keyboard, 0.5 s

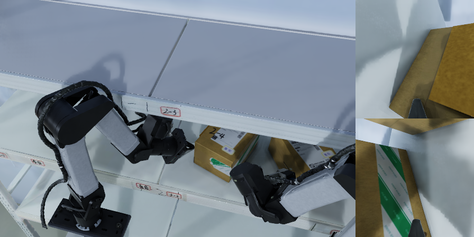R 210 774 542, 7 52 85, 25 81 -52, 0. L 43 773 645, 72 55 42, 56 -82 11, 0. Camera 828, 0 71 71, 100 0 0

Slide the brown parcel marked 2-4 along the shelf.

R> a33 r11 w8 i1 q9 j8 L> d20 r1 s29 k6 l4
